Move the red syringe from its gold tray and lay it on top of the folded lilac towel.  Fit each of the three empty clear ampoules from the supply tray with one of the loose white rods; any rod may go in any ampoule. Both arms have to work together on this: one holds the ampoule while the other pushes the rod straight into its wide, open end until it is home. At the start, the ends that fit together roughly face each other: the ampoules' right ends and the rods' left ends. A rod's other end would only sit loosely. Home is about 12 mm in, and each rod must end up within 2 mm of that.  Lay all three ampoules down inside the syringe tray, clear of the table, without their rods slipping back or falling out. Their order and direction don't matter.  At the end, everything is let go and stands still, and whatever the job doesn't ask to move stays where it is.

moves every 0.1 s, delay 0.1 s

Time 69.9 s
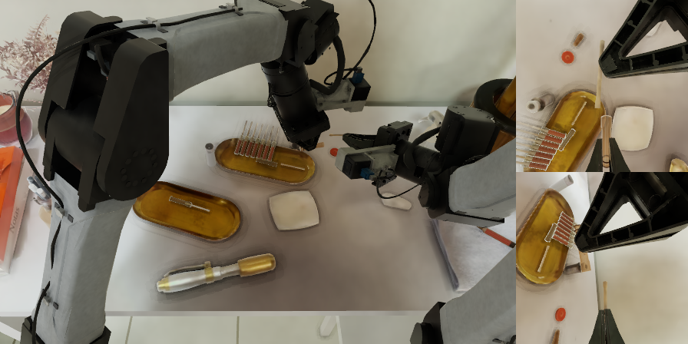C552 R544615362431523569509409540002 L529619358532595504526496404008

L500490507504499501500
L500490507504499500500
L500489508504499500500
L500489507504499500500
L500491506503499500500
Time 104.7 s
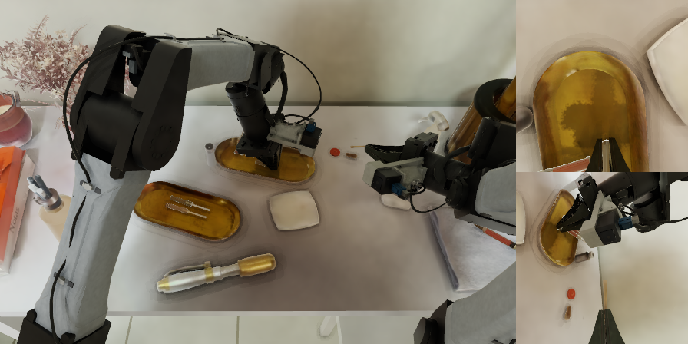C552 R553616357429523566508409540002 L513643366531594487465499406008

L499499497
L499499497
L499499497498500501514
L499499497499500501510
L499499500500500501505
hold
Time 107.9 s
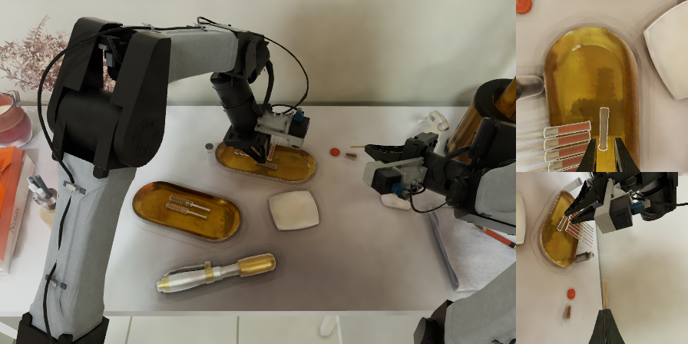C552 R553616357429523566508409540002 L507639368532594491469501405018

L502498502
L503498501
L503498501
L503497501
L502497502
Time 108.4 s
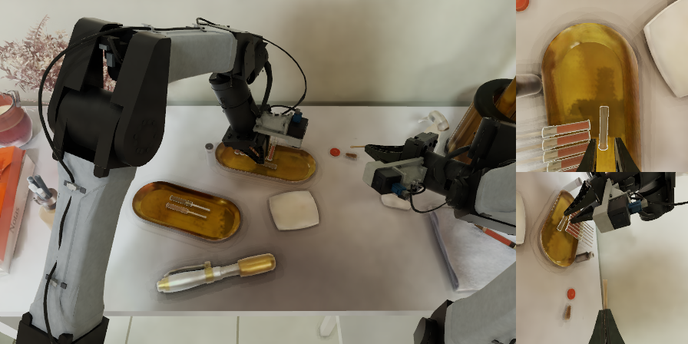C552 R553616357429523566508409540002 L507639368532594490468501405018

L502497502
L501498501
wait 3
L500497500
L500494501501500499500
L500497501
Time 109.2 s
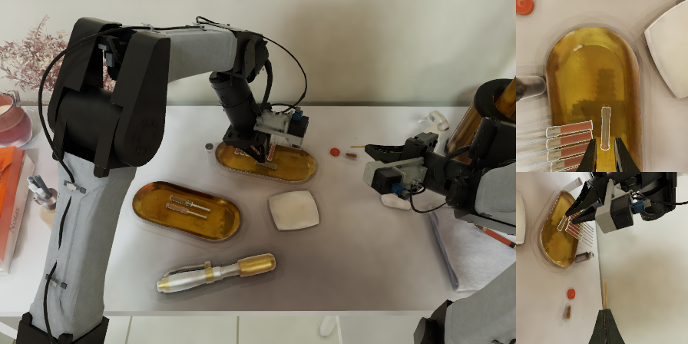C552 R553616357429523566508409540002 L508639368533594490468501405018

L500500501500500500500
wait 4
L500498501
L500496501501500500500
L500499501
L499502500
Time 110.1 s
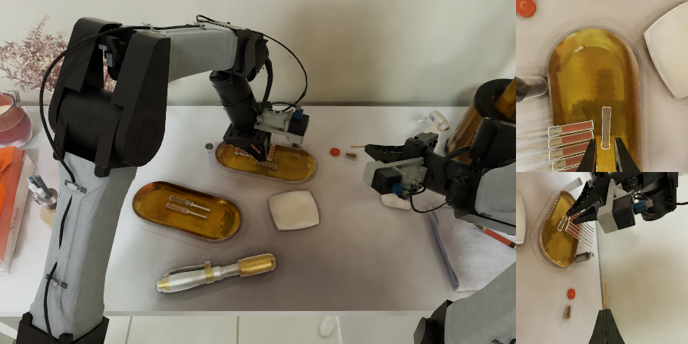C552 R553616357429523566508409540002 L508638368533594490468501405018

L499502499
L499502498
L499502498
L499502498
L498502498
L498502498
L498502497
L498500498
L499498500
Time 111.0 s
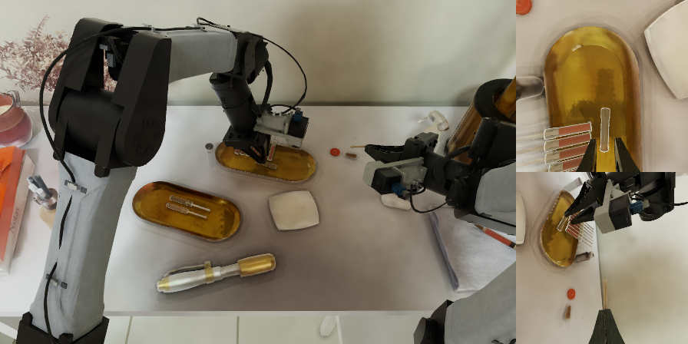C552 R553616357429523566508409540002 L508639368533594490468501405018

L500497500
L500496501
L500496501
L500496501
L500496501
L500490502
L501485503503500499500
L502477505505500498500
L502471506507500497500
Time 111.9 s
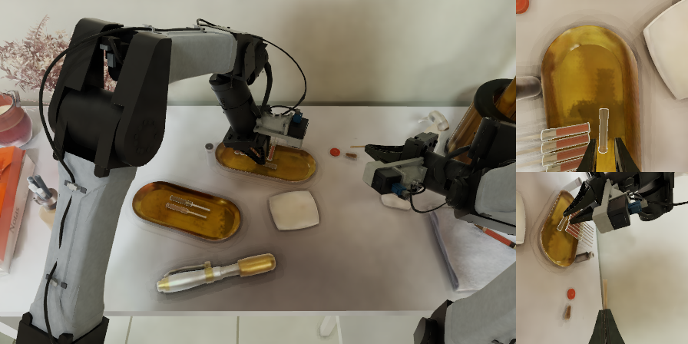C552 R553616357429523566508409540002 L508638368533594491468502405018

L506474504506500498500
L510480501504500498500
L514490499
L518493498
L518498497500499500500
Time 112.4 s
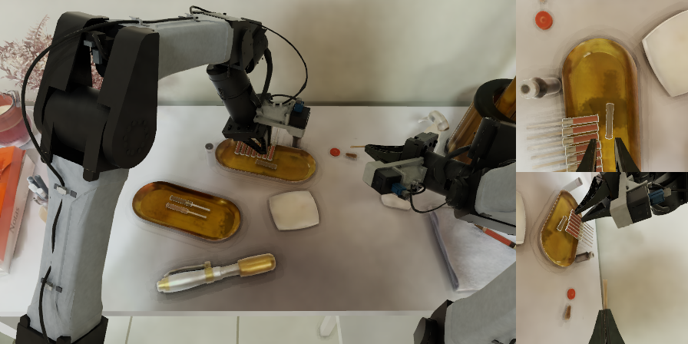C552 R553616357429523566508409540002 L509633369535594495468506405018

L516502498499499501500
L510506501
L507509503498498501500
L505513502497498502500
L505513502497498502500
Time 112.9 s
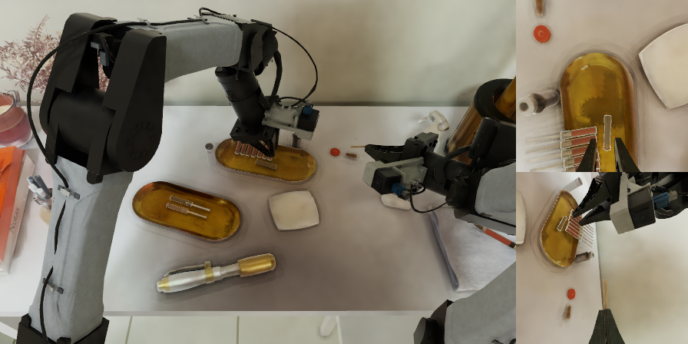C552 R553616357429523566508409540002 L512633367535594494468506406018

L505517501496499502500
L504519500496499502500
L504520499496499503500
L504518499496499502500
L504516500496499502500
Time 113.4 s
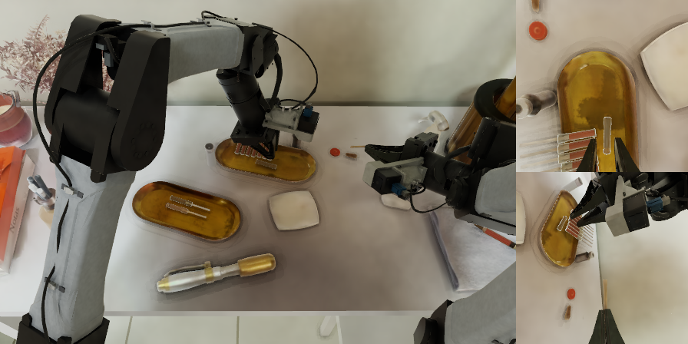C552 R553616357429523566508409540002 L512635367534594493468505405018

L504515500497499502500
L505513500497499502500
L505512500497499502500
L505512500497499502500
L503510499497499502500
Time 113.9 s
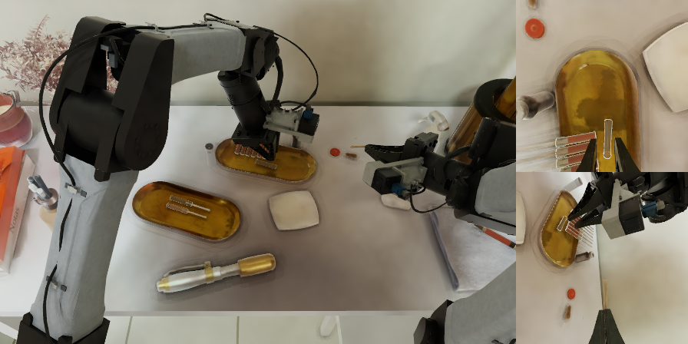C552 R553616357429523566508409540002 L512637367534594492468503405018

L502505500
hold
hold
hold
hold
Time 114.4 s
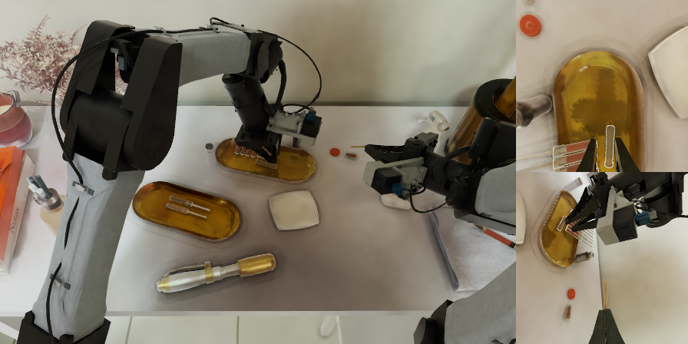C552 R553616357429523566508409540002 L513638368533594491469502405018

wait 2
L500496500501500499500
L501490501503500498500
L501484502504500498500
L501477502505500497500
L497475504506500497500
L493473506506500497500
L488474507506500497500
L485476508506501497500
L484482507505501498500
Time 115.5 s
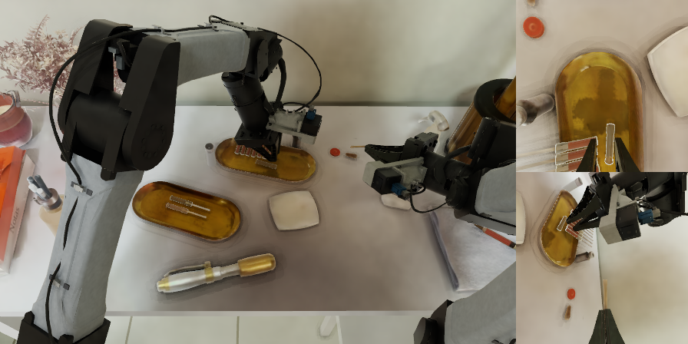C552 R553616357429523566508409540002 L513637368533594492469503405018

L485488504503501498500
L489492501502501499500
L492495498501502499500
L493498497500501500500
L493499497
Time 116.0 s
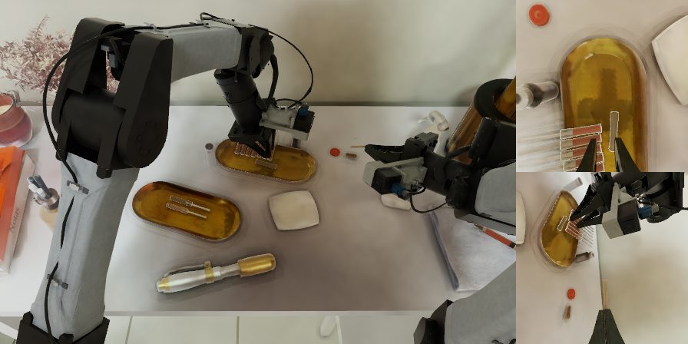C552 R553616357429523566508409540002 L510637370533594493469504405018

L493501497
L493504496498501500500
L492507495
L492507496
L492507496
L492507495
L492507495
L492507495
L492507495
L494504497
L497501499
hold
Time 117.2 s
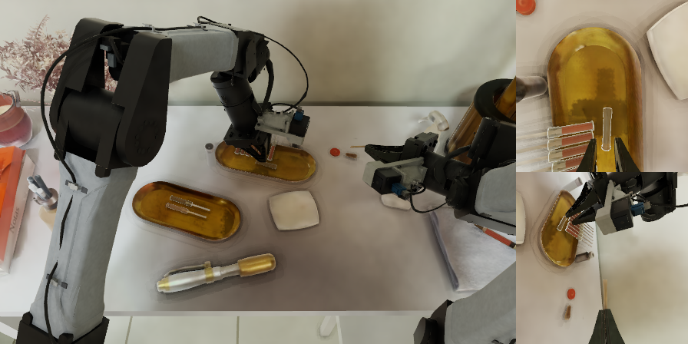C552 R553616357429523566508409540002 L508639369532594490469501405018

L502499500
L502498500
L502498501
L502498501
L501498501
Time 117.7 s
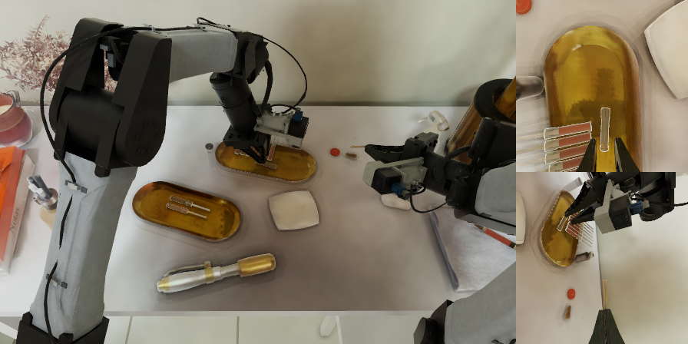C552 R553616357429523566508409540002 L508639368533594490468501405018

L501498501
L501498501
L501498500
L500501500499500501500
L500504499
L500506499
L499508498498500501500
L499510498497500502500
L499512497497500502500
L499513497497500502500
L499512497497500502500
L499512497497500502500
L499512497497500502500
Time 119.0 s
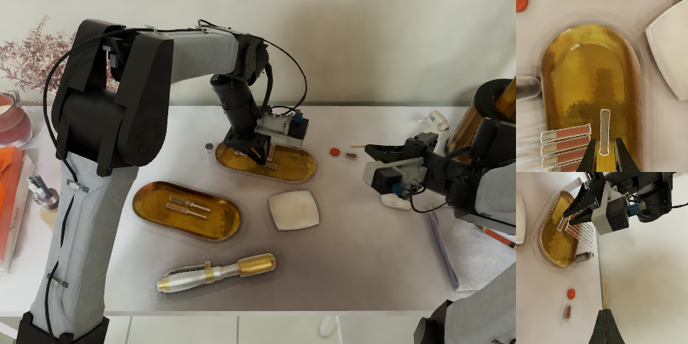C552 R553616357429523566508409540002 L508640368532594489468500405018

L499511498497500502500
L499509498497500502500
L499508498
L500506499
L500505500
